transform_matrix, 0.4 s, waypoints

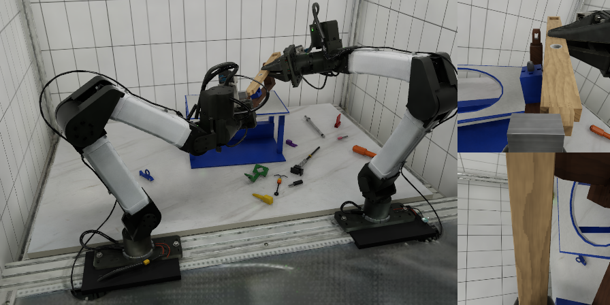R 325 -94 317, 58 77 -27, -3 -32 -95, 12. L 215 -5 266, 83 -55 -1, -53 -81 26, 24. Camera -759 259 685, 85 -19 -49, -22 -98 0
right matrix: 0.814 -0.031 0.581 0.325 -0.559 -0.316 0.767 -0.094 0.160 -0.948 -0.274 0.317; gripper: 0.012
left matrix: 0.150 -0.531 0.834 0.215 0.212 -0.807 -0.552 -0.005 0.966 0.260 -0.009 0.266; gripper: 0.024

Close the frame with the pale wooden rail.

right matrix: 0.817 -0.028 0.576 0.324 -0.553 -0.320 0.769 -0.093 0.163 -0.947 -0.277 0.317; gripper: 0.000
left matrix: 0.141 -0.493 0.859 0.219 0.225 -0.829 -0.513 0.002 0.964 0.266 -0.006 0.265; gripper: 0.000
